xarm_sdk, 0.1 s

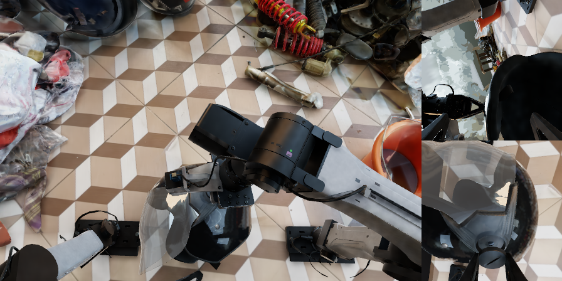R 107 3 252, -17 35 -92, 98 17 -12, 31. L -75 19 215, 72 -67 -16, 9 32 -94, 93. Camera 54 4 725, 32 2 -95, 3 -100 -1
right.set_servo_cartesian([107.1, 2.6, 252.5, -172.6, -21.6, 97.3])
right.set_gripper_position(279)
left.set_servo_cartesian([-74.7, 19.4, 215.0, -99.9, 17.0, -136.0])
left.set_gripper_position(840)

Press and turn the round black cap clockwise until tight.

right.set_servo_cartesian([106.2, 0.6, 252.5, -172.3, -21.3, 97.3])
right.set_gripper_position(216)
left.set_servo_cartesian([-73.8, 20.1, 217.2, -100.2, 16.7, -136.1])
left.set_gripper_position(849)
